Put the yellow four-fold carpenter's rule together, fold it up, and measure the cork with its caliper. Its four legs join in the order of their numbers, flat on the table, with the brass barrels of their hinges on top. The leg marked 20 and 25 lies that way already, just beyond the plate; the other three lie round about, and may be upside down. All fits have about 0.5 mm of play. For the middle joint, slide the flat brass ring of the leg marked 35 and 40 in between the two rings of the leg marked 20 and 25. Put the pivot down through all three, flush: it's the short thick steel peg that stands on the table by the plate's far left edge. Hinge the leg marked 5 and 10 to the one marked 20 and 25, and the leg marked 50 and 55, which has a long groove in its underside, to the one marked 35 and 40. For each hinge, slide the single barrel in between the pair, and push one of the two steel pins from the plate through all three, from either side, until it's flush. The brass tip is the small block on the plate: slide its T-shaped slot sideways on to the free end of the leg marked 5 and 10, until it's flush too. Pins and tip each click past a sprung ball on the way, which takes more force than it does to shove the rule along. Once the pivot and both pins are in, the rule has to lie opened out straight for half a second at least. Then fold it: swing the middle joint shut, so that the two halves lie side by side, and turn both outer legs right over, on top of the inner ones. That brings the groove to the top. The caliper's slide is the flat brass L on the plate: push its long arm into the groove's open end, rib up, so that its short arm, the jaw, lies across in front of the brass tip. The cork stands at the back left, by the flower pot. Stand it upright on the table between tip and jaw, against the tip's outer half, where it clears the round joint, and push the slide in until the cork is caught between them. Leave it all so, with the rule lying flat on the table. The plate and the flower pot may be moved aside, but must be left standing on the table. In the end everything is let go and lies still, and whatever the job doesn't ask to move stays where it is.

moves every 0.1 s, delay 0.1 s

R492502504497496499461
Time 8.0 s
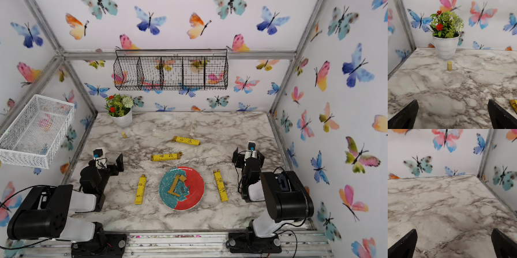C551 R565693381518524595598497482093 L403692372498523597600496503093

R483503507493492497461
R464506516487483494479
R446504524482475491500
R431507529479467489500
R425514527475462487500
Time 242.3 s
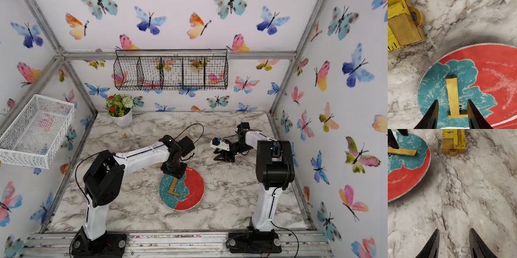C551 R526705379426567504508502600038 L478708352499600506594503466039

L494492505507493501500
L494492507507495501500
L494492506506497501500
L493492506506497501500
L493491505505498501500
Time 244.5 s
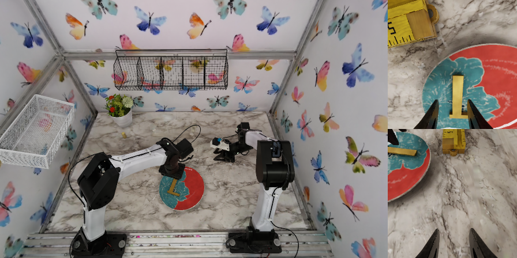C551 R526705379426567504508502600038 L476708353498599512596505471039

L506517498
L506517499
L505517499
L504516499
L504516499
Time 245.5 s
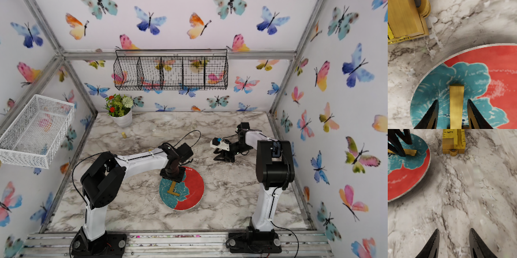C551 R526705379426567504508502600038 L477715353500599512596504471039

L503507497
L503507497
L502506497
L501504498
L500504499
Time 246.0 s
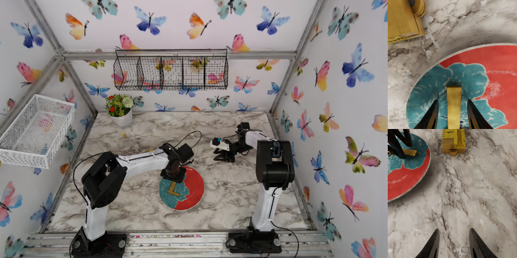C551 R526705379426567504508502600038 L478715353500599512595503471039

L499504499
L498503499
L498503499
L498503499
L498503499
L498503499
L498503499
L498503499
L499503499
L500503499
L501503500499501500500
L501504500
L501503500
L501503499
L501503499
L501503499
L501503499
L500503500
L501503500
L501503499
L501503499
L501503499
L501503499
L501504499
L501503500
L501503500
L501503500
L501503500
L501503500
L501503499
L502503499
L501503499
L501503500
L501503500
L501503499
L501503499
L501503499
L501503500
L501503500
L501503500499501499494
L502503499499501499494
L502503499499501499488
L502503499500501499488
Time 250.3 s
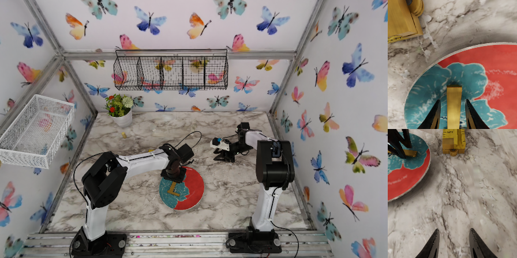C551 R526705379426567504508502600038 L478716353501599512595503470029

L501502499500501500488
L500501500500501500488
L499500501500501500490
L499499501500500501490
L499499500500500501494
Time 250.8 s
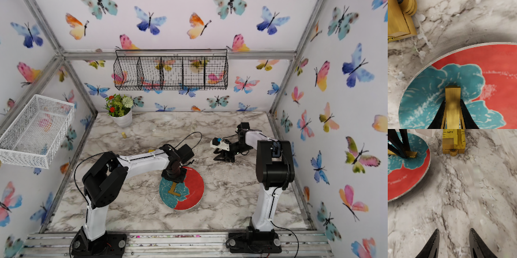C551 R526705379426567504508502600038 L479717352502599511595501469018

L499499501500500501494
R496495500496506502506 L499495500500500501494
R492491500493511505506 L499491500500500501504
R482479500484522512500 L499481500
R473463502478531519500 L499471500
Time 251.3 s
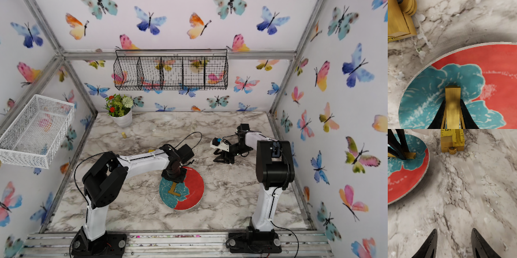C551 R526708377426567504517513598043 L479716352502599511595501469018

R464446506473537526500 L500461503502498497500
R458437508469539532500 L503452509505497492500
R456435510463536536500 L506447519509492481500
R457436510459533539500 L509439528514488471500
R456434509454528541500 L511436536516484461500
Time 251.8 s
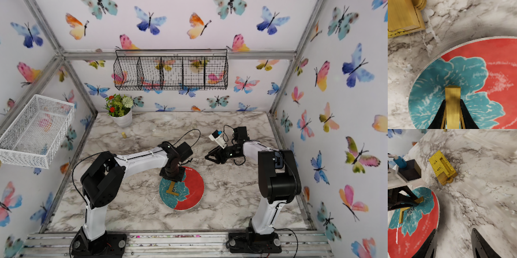C551 R514696376415549517547558567043 L476711353506599510597497474018

R455431507451524544500 L515438540517482455500
R455427505449518544500 L521441543516482451500
R455424504448514545500 L525440545515483448500
R461428502455509540500 L528434546514485445500
R466433500463505535500 L529427548514487442500
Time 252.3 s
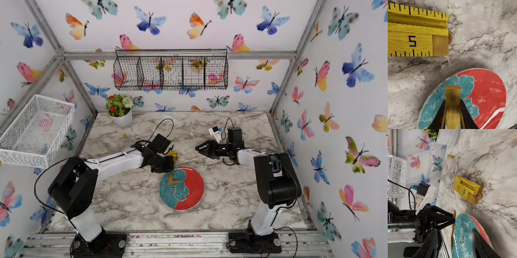C551 R502684377406526520528595511043 L474705364542587524590456499018

R476445500475501527500 L529421548512490441500
R485459500487499518500 L528416547512493440500
R493473501497499510500 L527412546510496439500
R496481500501499506500 L525415543509499440500
R496485499504499504500 L522420537507503443500
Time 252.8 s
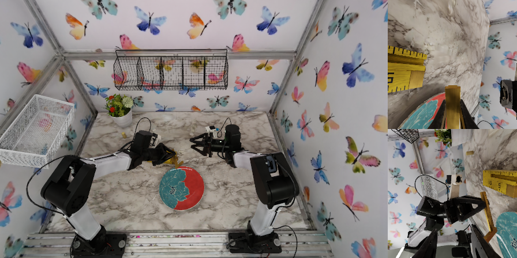C551 R497674378402511519508599485043 L477695379578550537548413515018

R496487499505499503500 L518419532507506446500
R497489499506499502500 L514419523509507454500
R497492499505499501500 L511419516512507462500
R498495499504499500500 L509422509515507473500
R499497500 L507427506517506481500
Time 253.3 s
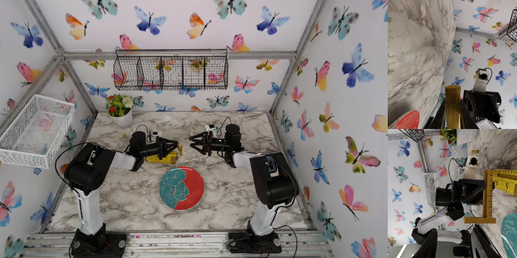C551 R496671378402508518506599488043 L481689388592514536505403525018

R500497500 L505436504517504487500
R500497500 L503446503516503491500
R500498501 L502452503515502492500
R500498501 L502454503515502493500
R500498501 L501458503514501494500
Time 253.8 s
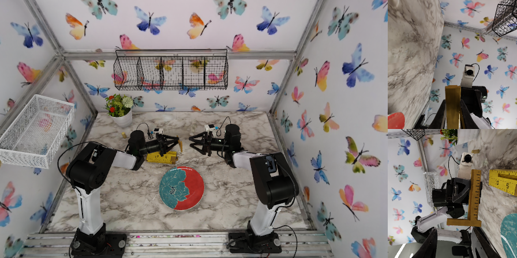C551 R496671378402508518506599489043 L482682389594505534499402520018

R500497500 L500466502511500496500
R500498501 L499475500508500497500
R500497501 L499482499505500498500
R500497501 L499491500
R500497501
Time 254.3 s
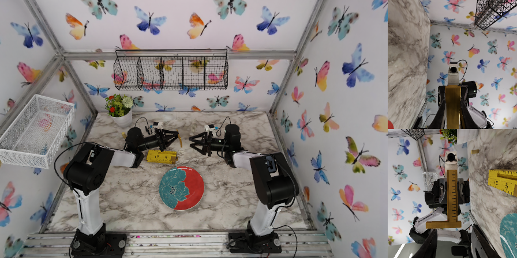C551 R496672378402508518506599489043 L482673389594498534494401509018

R500497500 L500503501
R500497500 L500503501
R500497500 L500503501
R500498500 L500503501
R500498500 L500503501
L500503501
L500503500
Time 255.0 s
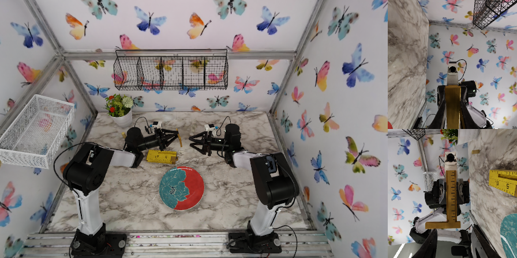C551 R496671378402508518506599490043 L482673389594498534494401509018

L500503500
L500502500
hold
hold
hold
hold
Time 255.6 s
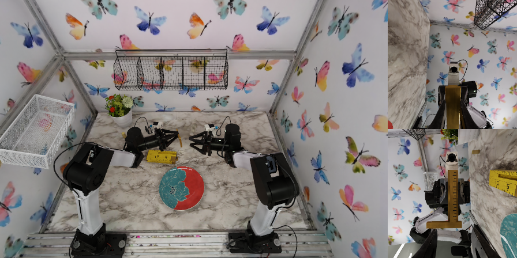C551 R496671378402508518506599490043 L482674389594499534495401510018

hold
R491500502500501501500
R484501503
R481501505
R483503508
R487508511499503501500
R490512511497503500500
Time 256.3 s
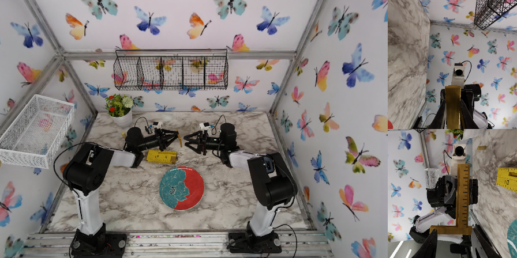C551 R489668377401506516505600493043 L482674389594499534495401510018

R490514510497503500500
R491512509497503500500
R491511509498503500500
R491511508498502500500
R492512507497502499500
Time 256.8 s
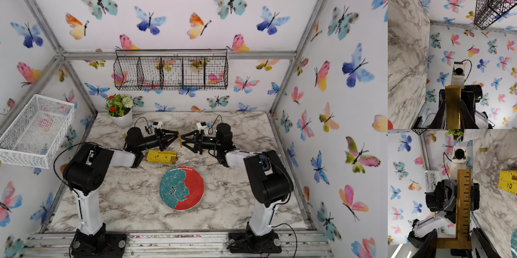C551 R486669378402506518505600493043 L482674389594499533495401510018

R495512506497502499500
R497512505497501499500
R498512505497501499500
R498512504497501499500
R498513504497501499500
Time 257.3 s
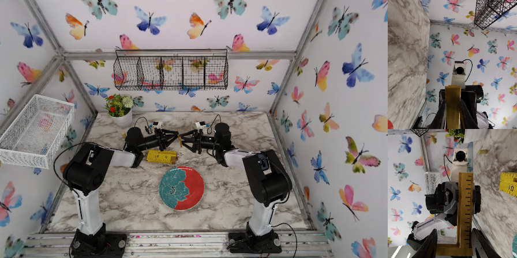C551 R485669379402506519505600493043 L482674389594499533495401510018

R499512503
R500508503
R501503502
hold
hold
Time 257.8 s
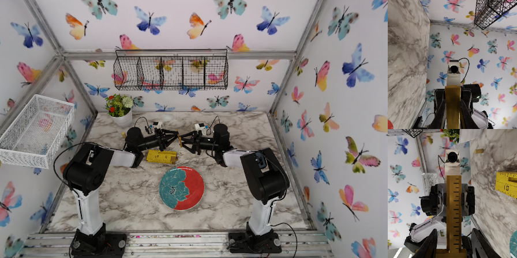C551 R484672380402507519506599490043 L482674389594499533495401510018

hold
R501499501500500501494
R500499500500500501494
R500500500500500500488
R501501500500500500488
R501501500500500500488
R500501500500500500488
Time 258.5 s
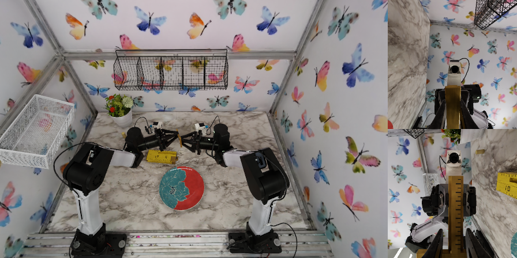C551 R484671380402507519505599490025 L482674389594499534495401510018

R500501499500500500488
R500501499500500500489
R501500500500500500490
R500500500500500500494
R500500499500500500494
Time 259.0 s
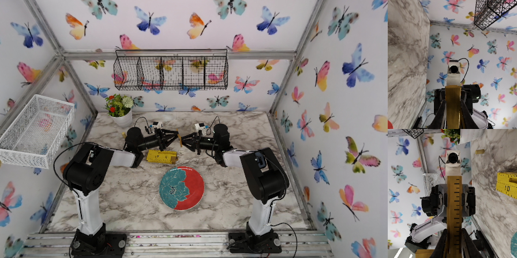C551 R484672380402507519505599490018 L482673390594498534495401510018

R500500499500500500494
R500500500500500500504
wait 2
L500501500500500500527
L500501500500500500527
L500501500500500500517
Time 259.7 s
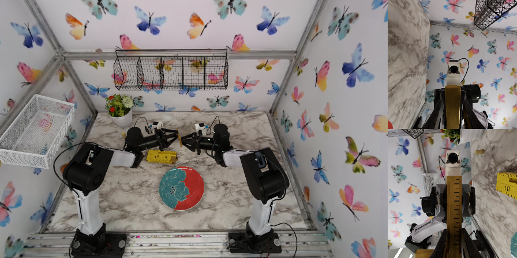C551 R484672380402507519505599490018 L482673390594498534495401510044

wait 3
L494501497
L487502495
L472504493500498503500
L457506492499495505500
R501503500505500496500 L445511501500487514500
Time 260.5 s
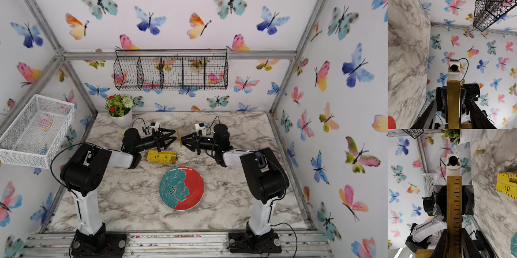C551 R484672380402507519505599490018 L475674389593499537495401510044

R502506500509500492500 L440519511499480523500
R505513501519499482500 L437532523496472534500
R506516502528499474500 L432546531492466542500
R508514502537495468500 L427559536486463549500
R509512502542491464500 L422561539483463553500
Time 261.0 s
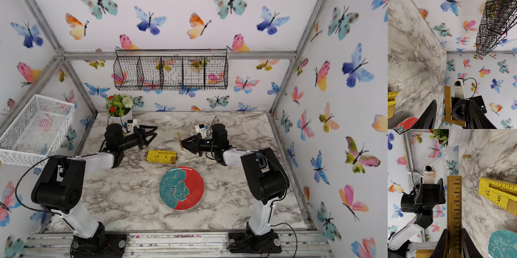C551 R486680381405524521526596507018 L452676397571526566526404510044

R510514500542486461500 L418559537480464556500
R510520497540482459500 L414559533477465557500
R511523494537476458500 L411565529471467557500
R512524493535472458500 L408572524465467557500
R513527494531466459500 L409569517462469555500
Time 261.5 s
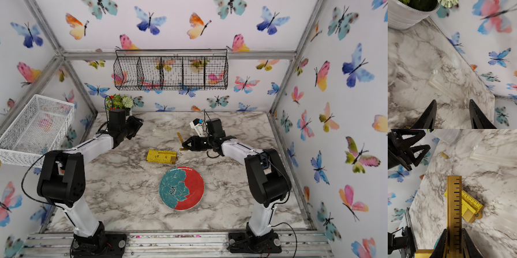C551 R488685383419555523557560556018 L426686417510564576565438544044

R513534493526463459500 L410561511460470553500
R514538490521459461500 L423550499464476543500
R516537487517456462500 L437541489468481535500
R518535486513456466500 L456532477474488524500
R520533487510456470500 L472523476481493516500
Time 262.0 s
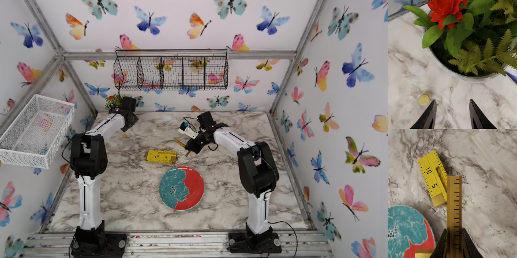C551 R491696385443581513540514591018 L403698428459576551566486574044

R522535486505465477500 L482519478485496510500
R522537487501473483500 L487518483489497507500
R518531487499483490500 L490517486490497506500
R511523489498489494500 L491516488491498505500
R508514490497494497500 L493515490492498504500
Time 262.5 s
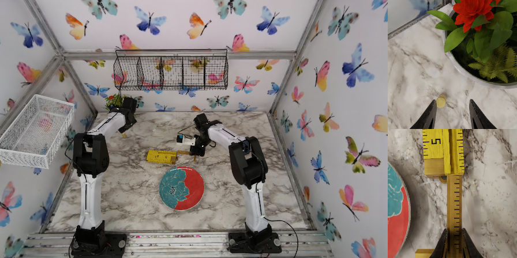C551 R496708384458591504511501599018 L400700424453577543564496576044

R506509492497497499500 L495512493495499502500
R505507491496498499500 L496506496
R505507491495499499500 L498501499
R504505491495499499500
R504505491495499499500
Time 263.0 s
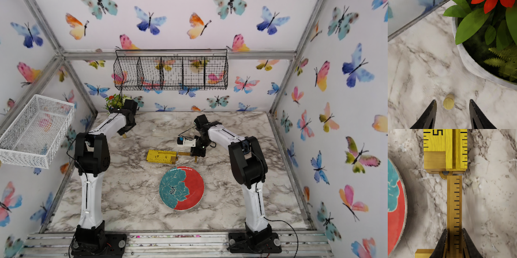C551 R497709384458591504509500600018 L399703422451578539564501577044

R504505491495499499500
R503504491495499500500
R501502493496499500500
R500501495
R498499497 L501499501
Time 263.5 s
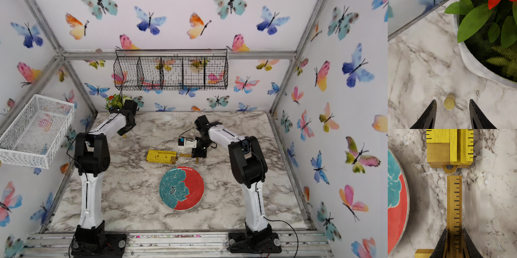C551 R499711382460592500508503600018 L399704422451578539564502577044

R497498499 L501498502
R497498500 L501497502
R498498501 L501497501
R498498501 L501498501
R499499502 L501497501
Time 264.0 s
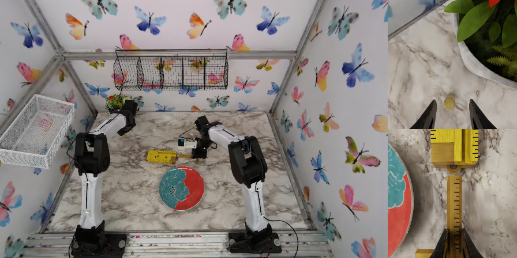C551 R498711381459591499508505600018 L399704422451578539564502577044

R499499502 L501498501
R499499502 L501498501
R499499502 L501498501
R499499502 L501498501
R499499502 L501498500
R497501504 L501498501
R496503505502500500500 L501498501
R495504507 L501498501
R495505507 L501498500
R495505509503501500500 L501498501
R495504508503501500500 L501498501
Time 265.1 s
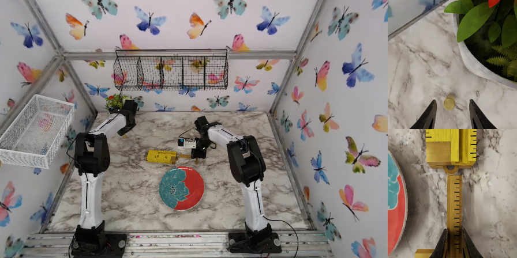C551 R498713383459591499508505600018 L399704422451578539564502577044

R496501506503501500500 L500498501
R497500505 L500498500
R497499503
R497499503 L500498500
R498499503 L500498500
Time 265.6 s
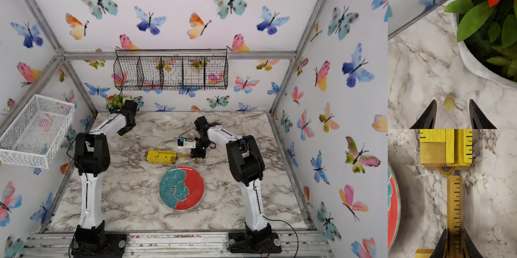C551 R497714384459591500508503600018 L399704422451578539564501577044

R498499502
R498500502 L500498500
R499500502
L500498500
R501500502
hold
